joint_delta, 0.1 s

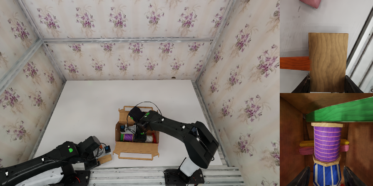R joints 47 91 61 -45 -10 -40, 201 -47 83, 4 28 -96, 100 -4 3, 57. L joints -54 48 23 -49 4 14, 83 170 41, 12 -26 -96, -93 -37 -2, 53. Camera -141 -57 885, 65 -1 -76, -1 -100 1

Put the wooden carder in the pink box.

R497467595377496498501 L587504608413509630460
